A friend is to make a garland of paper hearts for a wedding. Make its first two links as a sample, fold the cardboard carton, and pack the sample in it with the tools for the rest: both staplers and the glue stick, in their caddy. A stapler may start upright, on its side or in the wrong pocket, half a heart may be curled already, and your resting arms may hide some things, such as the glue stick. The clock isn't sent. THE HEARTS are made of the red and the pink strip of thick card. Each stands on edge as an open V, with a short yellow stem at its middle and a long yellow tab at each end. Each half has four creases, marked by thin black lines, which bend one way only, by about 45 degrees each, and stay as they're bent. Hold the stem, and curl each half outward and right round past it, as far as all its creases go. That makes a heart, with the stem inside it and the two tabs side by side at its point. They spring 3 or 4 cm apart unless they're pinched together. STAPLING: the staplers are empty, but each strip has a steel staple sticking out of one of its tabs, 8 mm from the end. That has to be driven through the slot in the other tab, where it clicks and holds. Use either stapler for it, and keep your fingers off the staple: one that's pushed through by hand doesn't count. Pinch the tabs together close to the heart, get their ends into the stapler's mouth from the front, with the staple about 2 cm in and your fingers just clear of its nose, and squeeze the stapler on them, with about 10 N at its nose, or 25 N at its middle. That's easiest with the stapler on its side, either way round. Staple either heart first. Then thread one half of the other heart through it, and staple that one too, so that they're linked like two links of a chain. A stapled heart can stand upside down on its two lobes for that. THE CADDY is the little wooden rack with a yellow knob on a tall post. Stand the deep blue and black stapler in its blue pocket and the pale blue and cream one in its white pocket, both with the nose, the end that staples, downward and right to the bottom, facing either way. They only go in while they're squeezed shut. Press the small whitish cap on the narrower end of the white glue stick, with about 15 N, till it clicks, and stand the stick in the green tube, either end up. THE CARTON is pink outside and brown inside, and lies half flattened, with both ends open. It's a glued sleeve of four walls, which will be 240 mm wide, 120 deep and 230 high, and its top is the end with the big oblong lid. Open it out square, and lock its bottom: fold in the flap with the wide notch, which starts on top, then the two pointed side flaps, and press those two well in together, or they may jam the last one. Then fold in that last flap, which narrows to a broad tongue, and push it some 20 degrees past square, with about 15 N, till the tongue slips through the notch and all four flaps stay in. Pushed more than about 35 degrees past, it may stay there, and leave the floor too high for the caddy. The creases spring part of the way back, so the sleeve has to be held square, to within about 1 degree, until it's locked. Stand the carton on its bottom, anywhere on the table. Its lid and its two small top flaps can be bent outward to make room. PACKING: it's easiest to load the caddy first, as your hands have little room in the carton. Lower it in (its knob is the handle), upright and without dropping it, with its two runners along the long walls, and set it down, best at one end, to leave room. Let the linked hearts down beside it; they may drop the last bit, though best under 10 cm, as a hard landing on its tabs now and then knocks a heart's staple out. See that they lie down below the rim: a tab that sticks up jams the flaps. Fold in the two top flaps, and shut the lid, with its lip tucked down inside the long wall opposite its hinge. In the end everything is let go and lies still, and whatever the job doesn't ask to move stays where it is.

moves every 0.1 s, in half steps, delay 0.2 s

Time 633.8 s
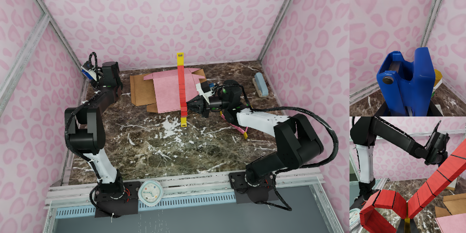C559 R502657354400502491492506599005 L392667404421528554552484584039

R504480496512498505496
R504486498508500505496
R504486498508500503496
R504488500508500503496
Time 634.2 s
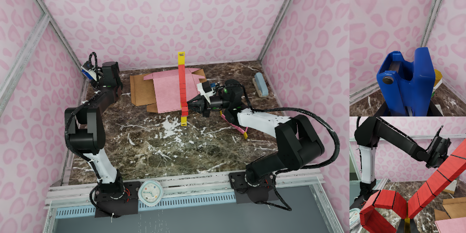C559 R503655354400500490490503599005 L392667404421528554552484584039

R504488500506500503496
R502488500506500503496
R502488498506500503496
R502488498506500503496
R502488500506500503496
R502488500506500503496
R502488498506500503496
R502488500506500503496
R502488500506500503496 L496512502
R502488498506500503496 L494524503
R502488500506500503496 L491534507
R502488500506500503496 L489548507
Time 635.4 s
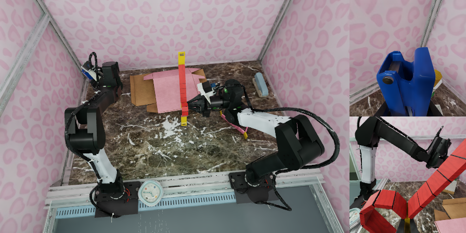C559 R503655354400500490490502599005 L392667404421527555552484584039

R502488500506500503496 L489556509
R502488500506500503496 L491566511492502499490
R502488500506500503496 L493572511490502499490
R502488500506500503496 L495572512490502499490
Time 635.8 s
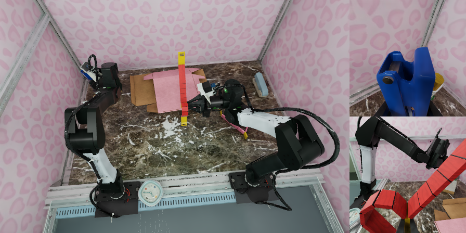C559 R503655354400500490490502599005 L390667404420525555551481584039

R502488500506500503496 L493566509490502499490
R502490500506500503496 L493560507492502499490
R500490500 L488556505492504499490
R500494500 L486554505492504499490
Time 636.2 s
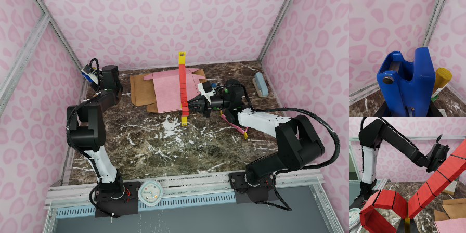C559 R503655354400500490490501599005 L389672404420525554551482584039

R500496500 L486554505490504499490
R500496500 L488552505490504501490
R498496500 L497554508488504505490
L503556510485504509490
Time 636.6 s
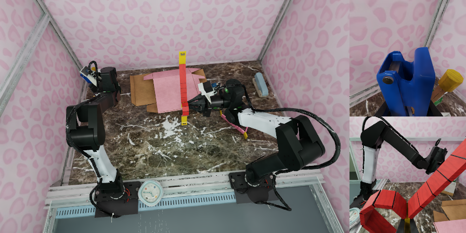C559 R503654353401500490490500599005 L387673403419524554551482584039

L509562511483502515490
L511566509482500519490
L515572507482498519490
L521572510484498519490
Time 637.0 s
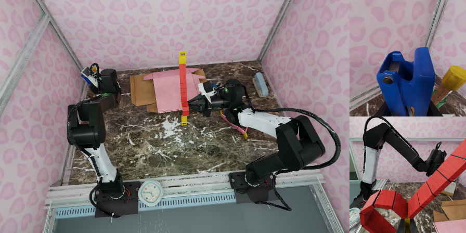C559 R503654353401499490490500599005 L386676404418522554552487584039

L517572508485500511490
L516582505483502507490
L514592505480504502490
L514598505480506500490
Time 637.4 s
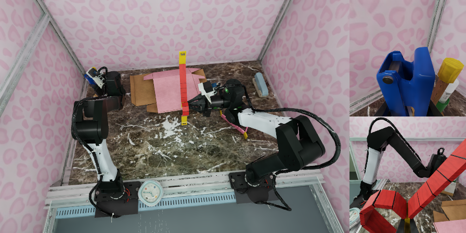C559 R503654353401499490490500599005 L388676405415513551550491586039

L514604505476508500490
L514608505474508500490
L514614505472508498490
L516620505470510497490
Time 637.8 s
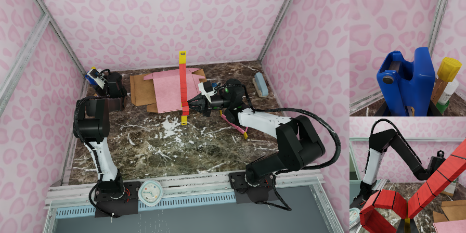C559 R503654354401499490490500599005 L388676405413509549548490587039

L515624507468510497490
L515624507466512497490
L515624507464512495490
L513624507462514495490
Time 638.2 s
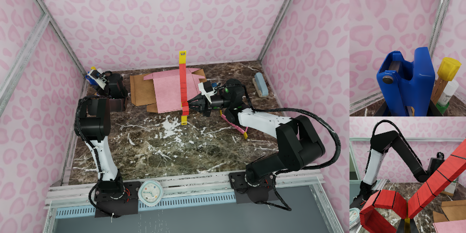C559 R503654354401499490490500599005 L388677405412506548547488588039

L513624507462514495490
L513624507462514495490
L513624507462514495490
L514624505462514493490
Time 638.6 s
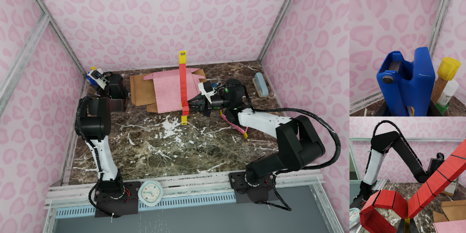C559 R503654354401499490490500599005 L388677405412505547546487588039

L514624505462514493490
L514624505460514493490
L514624505460514493490
L514624505462514493490
L514624505462514493490
L514624505460514493490
L500500500500500500490
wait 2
L502504502
L501458506504504496490
L499412508510506495490
L499406508503512488490
L503422512496518482490
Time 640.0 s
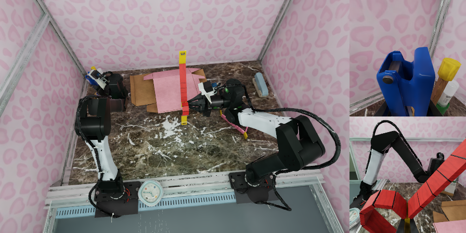C559 R503654354401499490490500599005 L388675404412505547546487588039

L501470512484520479490
L501516514472520479490
L503556514469516483490
L507568511471512487490
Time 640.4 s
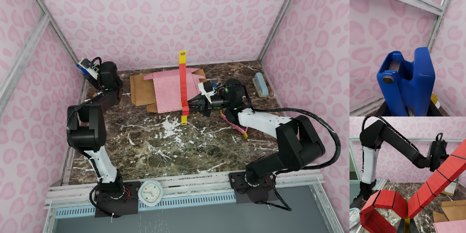C559 R503654354401499490490500599005 L388657405415508552549480585039

L507562509479508492490
L505554508484506495490
L503552508486504495490
L503556508486504495490
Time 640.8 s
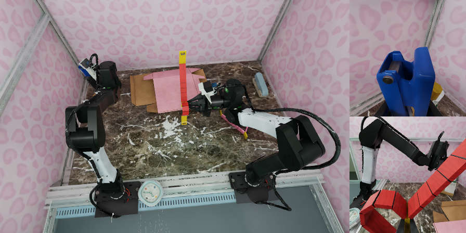C559 R503654354401499490490500599005 L388662405417517554552487584039

L503560506484504495490
L503566506484504495490
L501570506482504494490
L501568506482504494490
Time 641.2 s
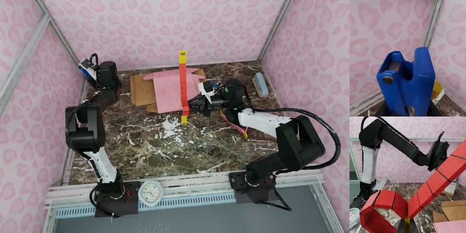C559 R503654354401499490490500599005 L388663405418518554552487584039

L501564506484504497490
L501560506484502497490
L501558506486502497490
L501554506488502497490
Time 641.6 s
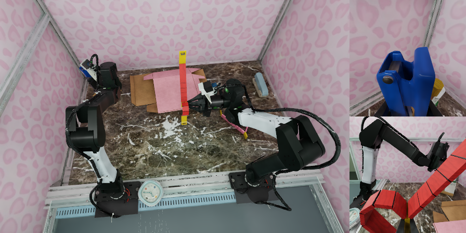C559 R503654354401499490490500599005 L388665405418519554553488584039

L501552506488502497490
L501552506488502497490
L501552506488502497490
L501552506488502497490
L501552506488502497490
L501546506488502497490
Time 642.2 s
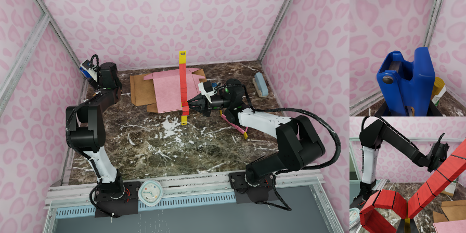C559 R503654354401499490490500599005 L388665405418519554553489584039

L502528502492502497490
L500510500
hold
hold
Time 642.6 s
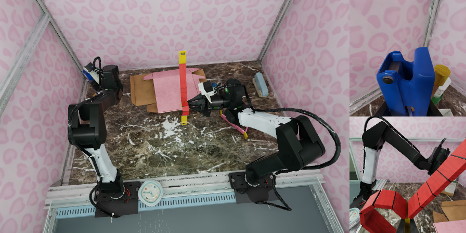C559 R503654354401499490490500599005 L389671406419523553553493584039

L498510498
L500522498
L500528500
L500528504
L499522506
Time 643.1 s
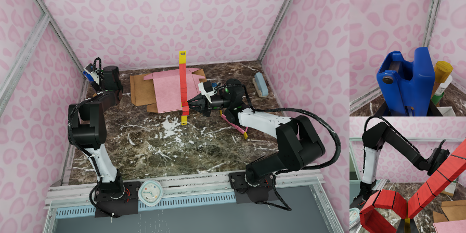C559 R503654354401499490490500599005 L389674405419524553554494584039

L499516506
L497514506
L498516504
L500518504502498504490
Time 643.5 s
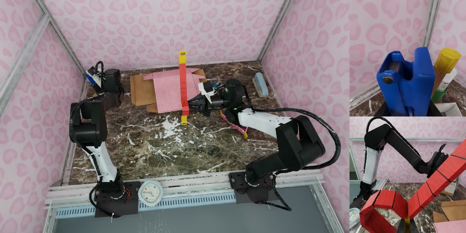C559 R503654354401499490490500599005 L389678405419525553554495584039

L500518504501498508490
L503524506499498512490
L504524504497498514490
L504524504499496516490
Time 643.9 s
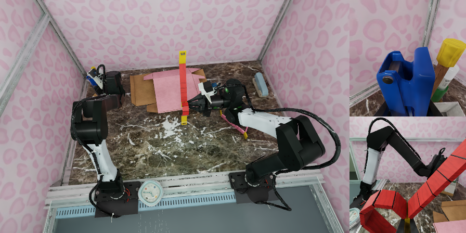C559 R503654354401499490490500599005 L389682406419524554554495584039

L508522503499496516490
L508510503501496514490
L506508503503496510490
L504504500505496508490
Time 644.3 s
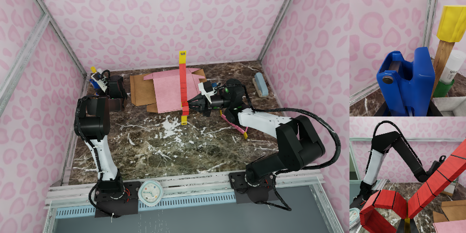C559 R503654354401499490490500599005 L389689407418521553554500584039

L504506500505496506490
L506510499501496506490
L506510501501498506490
L506512501
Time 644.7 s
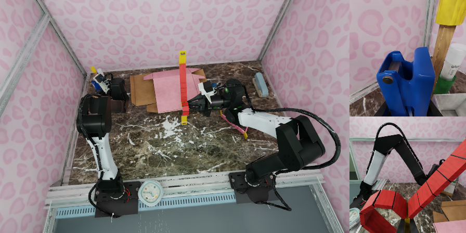C559 R503654354401499490490500599005 L389691407417519552554501584039

L506518501
L506522499
L506522499
L506522499494500503490
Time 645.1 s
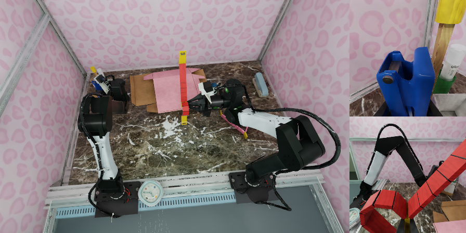C559 R503654354401499490490500599005 L389691407416516552553500585039

L506522499492500503490
L506522499492500501490
L506522499492502501490
L506522499492502501490
